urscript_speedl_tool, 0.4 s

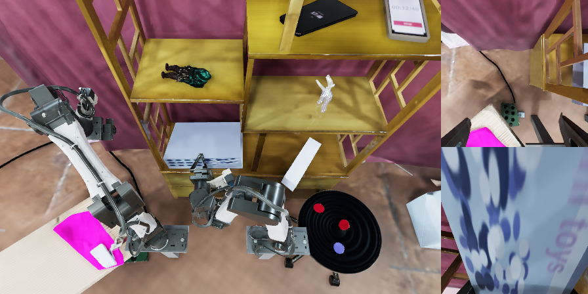R -66 833 414, 4 0 100, 22 98 -1, 69. L -389 672 444, 1 87 49, 100 0 -3, 92. Camera 983, -1 87 49, 100 1 0

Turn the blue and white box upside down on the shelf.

speedl(in_tool([-0.039, 0.122, 0.004, -0.08, -0.08, 0.20]), a=5) # right
rq_move(74) # right
speedl(in_tool([0.000, 0.000, 0.000, 0.00, 0.00, 0.00]), a=5) # left
rq_move(0) # left
